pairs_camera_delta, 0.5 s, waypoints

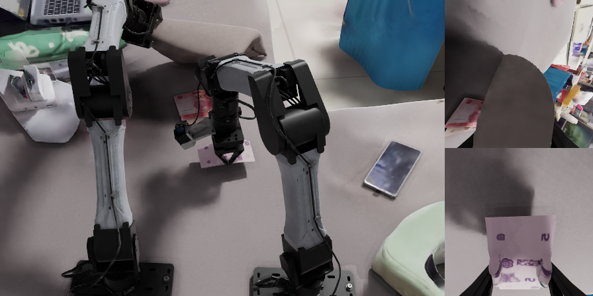R 8 6 1071, 1 65 76, -17 -75 64, 65. L -172 -302 1157, 36 2 93, 30 -95 -9, 60. Camera 871, 0 -65 -76

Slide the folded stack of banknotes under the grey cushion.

R: position x=-29 y=-74 z=+60 rotation rx=+19.1 ry=-3.6 rz=+1.3 grip=-6 | L: position x=+0 y=+3 z=+0 rotation rx=-1.4 ry=-0.4 rz=-0.2 grip=-24
